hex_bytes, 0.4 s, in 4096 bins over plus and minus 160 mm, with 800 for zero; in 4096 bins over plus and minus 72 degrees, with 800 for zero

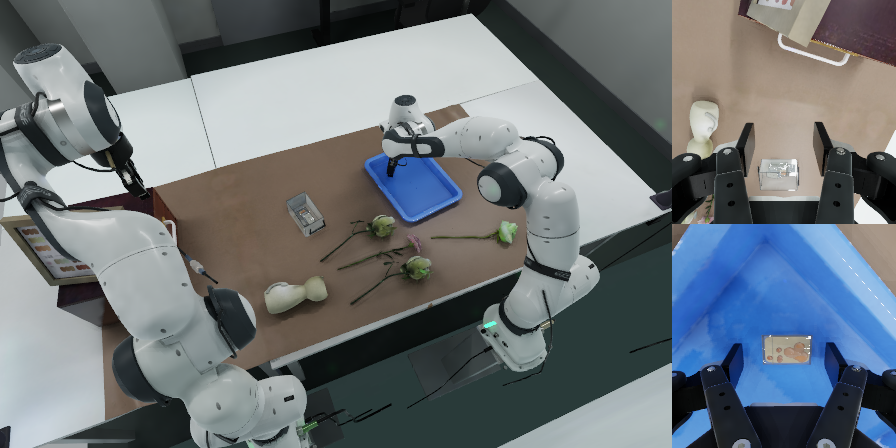R 227 1136 937, 1 100 -1, 31 1 95, 68. L -458 685 508, 0 100 -1, -54 1 84, 49. Camera 1150, 0 86 51, 100 0 0

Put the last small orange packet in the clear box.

8008007FC800800800AE880080080080080080071D
